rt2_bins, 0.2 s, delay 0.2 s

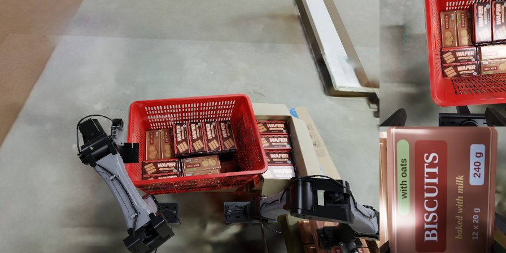R -121 -474 589, -34 -2 -94, -3 100 -2, 77. L 180 288 765, 36 0 -93, 2 -100 0, 91. Camera -104 46 1480, 48 0 -88, -1 -100 0

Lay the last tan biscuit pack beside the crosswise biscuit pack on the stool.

0 127 128 129 127 129 128 1 128 128 128 128 128 128 0
